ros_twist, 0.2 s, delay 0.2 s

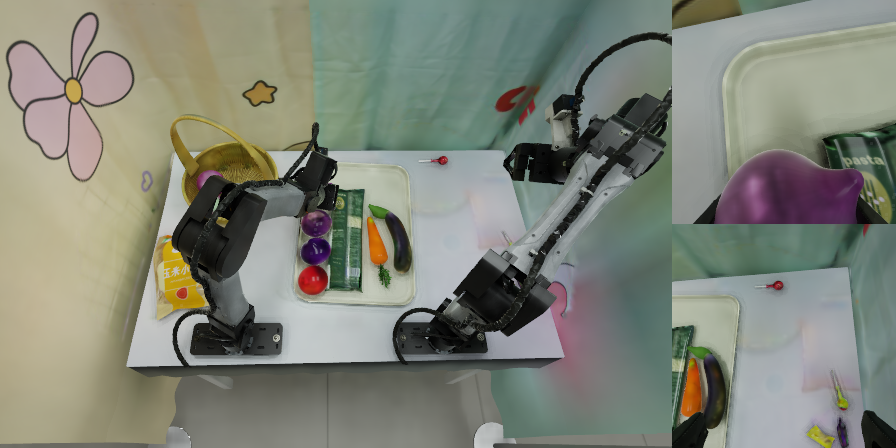R 251 -358 332, 61 7 -79, 0 -100 -9, 93. L 373 52 58, 61 -12 -78, -21 -98 -2, 68. Camera -199 30 902, 49 -2 -87, -1 -100 2

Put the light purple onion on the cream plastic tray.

right_twist: {linear: {x: 0.000, y: 0.000, z: 0.000}, angular: {x: 0.00, y: 0.00, z: 0.00}}
right_gripper: {position: 0.093}
left_twist: {linear: {x: -0.001, y: 0.002, z: 0.058}, angular: {x: -0.01, y: -0.01, z: 0.00}}
left_gripper: {position: 0.083}
